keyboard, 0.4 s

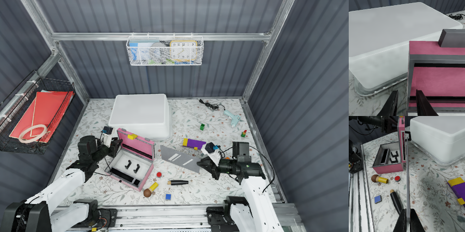R 108 694 308, -84 44 32, 43 18 89, 3. L -296 736 451, 36 45 81, 91 0 -41, 24. Camera 867, -1 77 64, 100 1 0

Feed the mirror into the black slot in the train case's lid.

R> a9 f1 w3 i1 x3
